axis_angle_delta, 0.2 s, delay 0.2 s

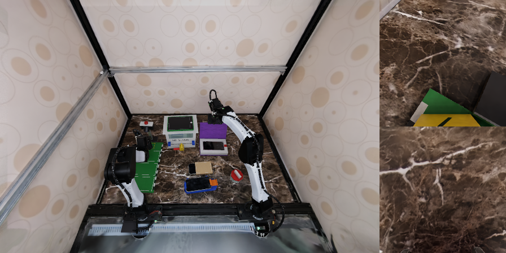R 544 -117 150, 54 -1 -84, -4 -100 -1, 47. L 422 393 43, 73 36 -58, 45 -89 0, 73. Camera -130 60 887, 64 -1 -76, -1 -100 0

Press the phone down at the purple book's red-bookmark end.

right position: 0.4 -0.2 3.0; rotation: 0.00 -0.99 0.11 4.3; gripper: 4.8
left position: -2.6 -0.7 0.5; rotation: 0.13 0.91 0.39 2.8; gripper: 7.4
